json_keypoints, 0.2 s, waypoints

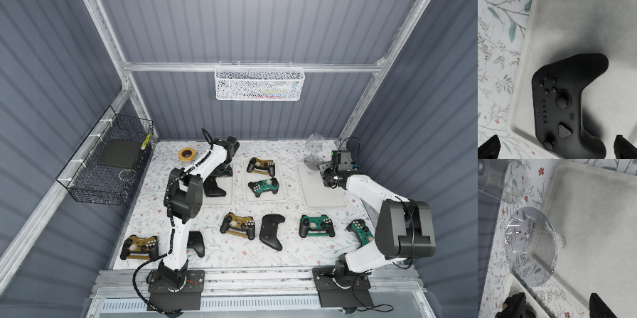R 412 -326 126, 65 -8 -75, -73 -35 -59, 53. L 413 191 109, 19 35 -92, 27 -91 -30, 95. Camera -118 78 867, 64 -1 -77, -2 -100 0
{"right": {"points": [333.6, -315.8, 215.9, 438.4, -313.1, 147.1, 385.5, -338.4, 104.0]}, "left": {"points": [390.2, 148.5, 218.5, 428.5, 138.4, 91.4, 397.1, 243.8, 125.7]}}

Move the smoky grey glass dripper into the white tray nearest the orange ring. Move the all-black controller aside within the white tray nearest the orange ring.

{"right": {"points": [342.4, -315.3, 220.1, 440.4, -315.2, 143.1, 387.0, -328.5, 104.4]}, "left": {"points": [388.6, 143.4, 222.0, 412.3, 138.9, 91.1, 379.8, 241.5, 132.4]}}
